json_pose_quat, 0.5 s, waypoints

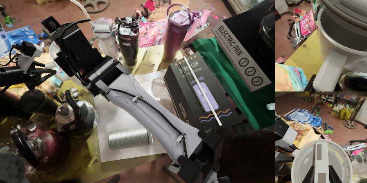R 513 160 293, 72 54 -44, 60 -80 0, 24. L 513 262 204, 44 -65 -62, -82 -57 1, 23. Camera 179 -19 680, 38 -4 -92, -16 -99 -2
{"right": {"position": [0.513, 0.160, 0.293], "rotation": [0.168, -0.804, -0.269, -0.504], "gripper": 0.024}, "left": {"position": [0.513, 0.262, 0.204], "rotation": [0.207, 0.800, -0.415, 0.381], "gripper": 0.023}}

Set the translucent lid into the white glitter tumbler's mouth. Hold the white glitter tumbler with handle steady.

{"right": {"position": [0.511, 0.163, 0.289], "rotation": [0.169, -0.803, -0.270, -0.503], "gripper": 0.000}, "left": {"rotation": [0.207, 0.800, -0.414, 0.381], "gripper": 0.016}}
